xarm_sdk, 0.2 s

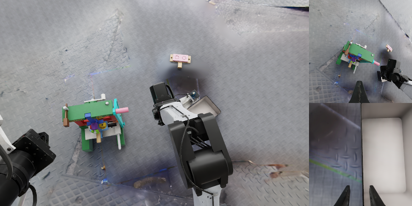R 396 -240 54, 17 -45 -88, -95 -33 -2, 32. L 323 138 428, 66 -16 -73, 22 -89 39, 0. Camera 165 -64 875, 34 -10 -93, -29 -96 0
right.set_servo_cartesian([396.2, -240.2, 54.2, -178.8, -28.9, -71.6])
right.set_gripper_position(285)
left.set_servo_cartesian([323.1, 137.6, 427.7, 152.0, -34.0, 30.3])
left.set_gripper_position(0)

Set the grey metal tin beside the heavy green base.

right.set_servo_cartesian([392.2, -242.1, 44.9, -179.6, -29.1, -70.2])
left.set_servo_cartesian([323.1, 137.6, 427.7, 152.0, -34.1, 30.3])
